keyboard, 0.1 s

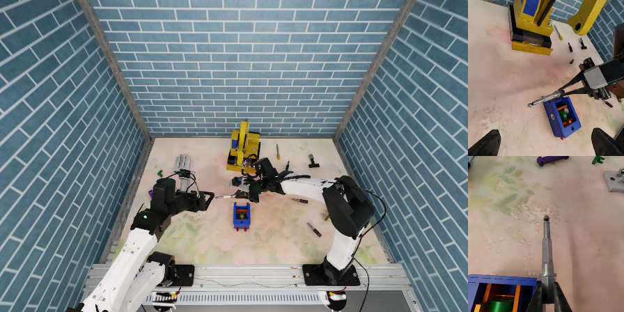R 21 773 421, -77 64 1, -4 -6 100, 12. L -115 679 373, 59 52 62, 80 -49 -35, 91. Camera 874, 1 77 64, 100 -1 0

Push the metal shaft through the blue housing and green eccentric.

R> d14 f4 w4 k1 e1 x12 L> d6 f2 s3 i1 q1 j1
